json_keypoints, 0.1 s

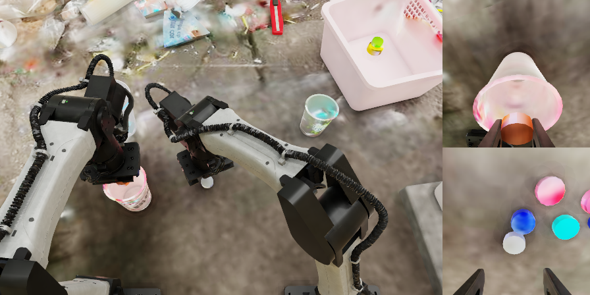R 276 34 67, 1 1 -100, 43 -90 -1, 55. L 239 202 141, -1 0 -100, 8 -100 0, 27. Camera -6 6 817, 41 -1 -91, -1 -100 0
{"right": {"points": [274.3, 32.2, 187.2, 259.8, 67.7, 67.5, 291.7, -0.2, 67.0]}, "left": {"points": [240.2, 201.6, 261.4, 240.9, 178.1, 141.4, 237.3, 225.4, 141.5]}}

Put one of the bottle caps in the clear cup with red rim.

{"right": {"points": [272.3, 34.4, 182.2, 257.0, 68.7, 62.2, 288.5, 0.2, 62.3]}, "left": {"points": [238.7, 203.3, 264.4, 241.0, 184.3, 144.5, 238.5, 221.4, 144.4]}}
